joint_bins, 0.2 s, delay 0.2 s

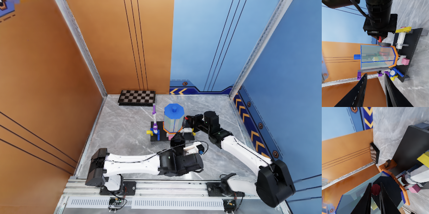R joints 24 73 45 2 -11 101, 354 -109 206, 73 54 -43, -50 -2 -87, 16. L joints -85 90 78 -43 -68 28, 189 -29 275, 94 -12 -31, -32 -11 -94, 37. Camera -131 52 897, 64 1 -77, 1 -100 -1

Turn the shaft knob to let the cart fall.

128 131 127 132 128 128 30 128 128 128 128 128 128 99
